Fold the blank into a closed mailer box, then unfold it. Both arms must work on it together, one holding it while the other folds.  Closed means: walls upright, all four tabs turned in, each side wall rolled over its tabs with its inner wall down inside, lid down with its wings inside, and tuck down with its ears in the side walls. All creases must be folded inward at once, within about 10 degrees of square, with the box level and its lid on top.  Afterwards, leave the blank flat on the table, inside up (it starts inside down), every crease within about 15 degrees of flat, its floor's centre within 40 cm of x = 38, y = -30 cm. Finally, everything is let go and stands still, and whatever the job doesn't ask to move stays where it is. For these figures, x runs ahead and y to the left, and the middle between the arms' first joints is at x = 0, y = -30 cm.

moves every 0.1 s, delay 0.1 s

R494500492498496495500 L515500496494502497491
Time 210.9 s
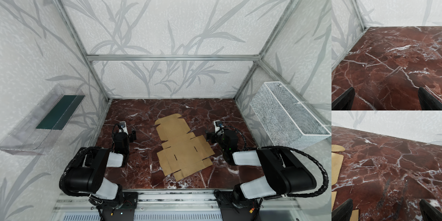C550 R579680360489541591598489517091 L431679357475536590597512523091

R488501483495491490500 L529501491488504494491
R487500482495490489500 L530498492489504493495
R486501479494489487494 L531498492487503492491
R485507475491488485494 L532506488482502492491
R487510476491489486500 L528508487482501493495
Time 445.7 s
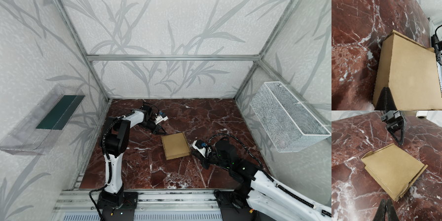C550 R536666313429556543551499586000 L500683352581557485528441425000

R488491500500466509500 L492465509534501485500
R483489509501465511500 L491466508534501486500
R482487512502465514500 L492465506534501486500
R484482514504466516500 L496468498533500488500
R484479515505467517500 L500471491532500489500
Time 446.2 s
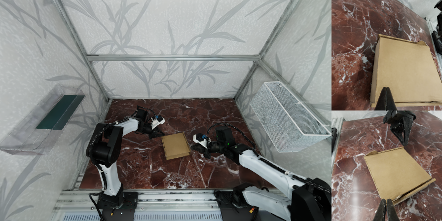C550 R536667323416552518522503597000 L497679347587549497520460411000

R483486514502471515500 L503475486531499490500
R483493513499474513500 L505475487531499490500
R484497511496478511500 L507475488530499491500
R486498510494481510500 L506474492528498491500
R489496503493485509500 L504474499526497492500
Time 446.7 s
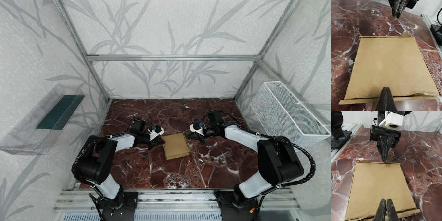C550 R530667338409542496494495600000 L498679333590543505515480403000

R493500492492489507500 L502477508521496494500
R497503484491493506500 L501479514517496495500
R498506482491495505500 L500481515514496496500
R498507483490496504500 L499483513511496497500
R498508483490497504500 L498486510510496497500
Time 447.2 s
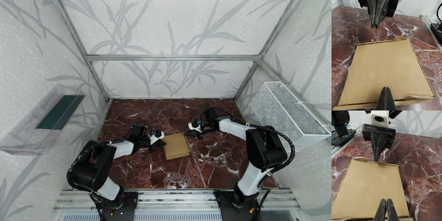C550 R528669342408539489485493599000 L500678331592538510514491401000

R498505484490497504500 L498485511509496498500
R498504484490498504500 L498486510509497498500
R498504485490498504500 L498485510509497498500
R498506485490498504500 L498486510509497497500
R498506485490498504500 L498486510509497497500
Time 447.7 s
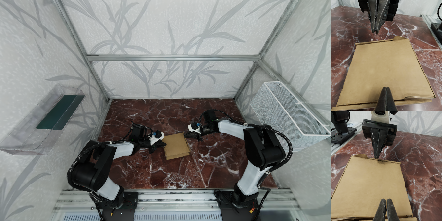C550 R528673341408539489485492599000 L500678330592538510514492401000

R498504485490498504500 L498486510509497497500
R498501485489498504500 L498486510508497498500
R498498485489498504500 L498486510508497498500
R498498485489498503500 L498486510508497498500
R498498485488498503500 L498486510508497498500
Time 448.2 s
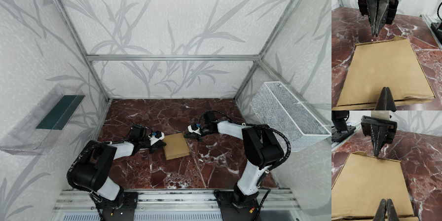C550 R528675341408538489485491598000 L500678330592538511514493401000

R498498484488498503500 L497486510508497498500
R498498484488498503500 L497486510508496498500
R498498485488498503500 L497487510507497498500
R498498484488498503500 L498487509507497498500
R498498484488498503500 L498488509507497498500
R498498485488498503500 L498488510507497498500
